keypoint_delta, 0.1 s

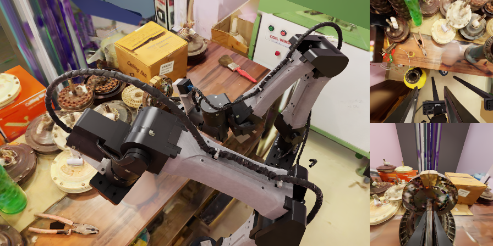R -43 657 648, -75 9 65, 65 -5 76, 12. L -146 569 328, -38 89 25, 51 -2 86, 47. Camera 879, 0 76 65, 100 0 0

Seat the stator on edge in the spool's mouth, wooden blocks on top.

R503516492508493510492496491 L500500500498500497503500504
